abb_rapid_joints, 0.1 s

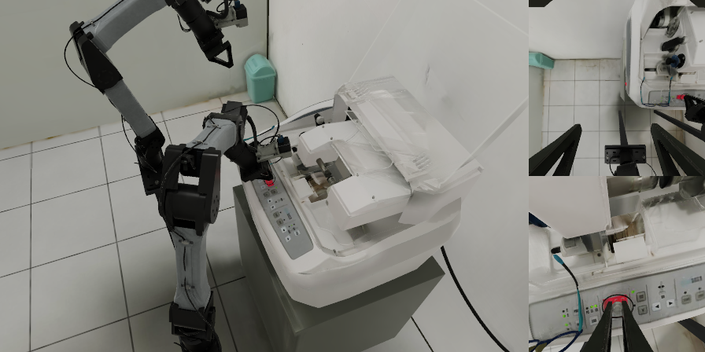R joints 60 113 87 -51 33 69, 290 37 899, 57 -10 -81, -23 -97 -3, 14. L joints 12 76 98 -85 6 11, 268 320 1103, 47 -1 -88, -1 -100 0, 92. Camera 39 -591 1704, 23 60 -77, 93 -35 0
T_ROB_R: MoveAbsJ [59.9,112.6,87.5,-51.3,33.0,69.4], vmax, fine, tool0;
T_ROB_R: g_MoveTo 14.3;
T_ROB_L: MoveAbsJ [12.2,75.7,97.7,-84.6,6.0,11.1], vmax, fine, tool0;
T_ROB_L: g_MoveTo 92.2;

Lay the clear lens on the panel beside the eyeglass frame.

T_ROB_R: MoveAbsJ [60.6,111.8,85.2,-48.6,34.0,70.1], vmax, fine, tool0;
T_ROB_R: g_MoveTo 12.2;
